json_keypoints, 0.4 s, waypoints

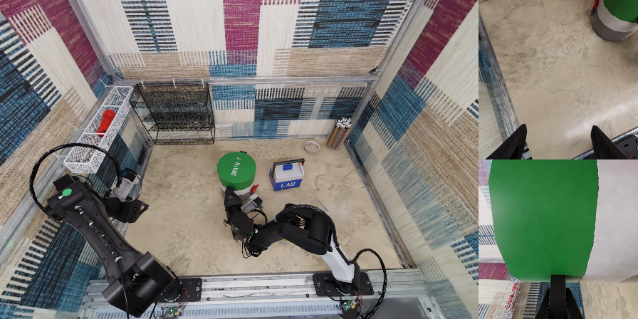R 329 98 126, 98 21 0, 0 0 -100, 12. L 216 398 260, 51 -24 -82, -42 -91 0, 67. Camera -113 60 882, 63 -1 -78, -3 -100 -1
{"right": {"points": [212.1, 72.2, 125.8, 329.4, 97.8, 141.8, 329.4, 97.7, 109.4]}, "left": {"points": [153.9, 426.5, 359.0, 197.6, 358.7, 260.1, 233.7, 437.4, 260.1]}}

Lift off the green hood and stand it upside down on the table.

{"right": {"points": [212.1, 72.1, 194.9, 329.3, 97.7, 205.6, 329.4, 97.8, 185.6]}, "left": {"points": [152.8, 426.6, 358.8, 197.2, 358.2, 260.5, 233.6, 438.0, 260.5]}}
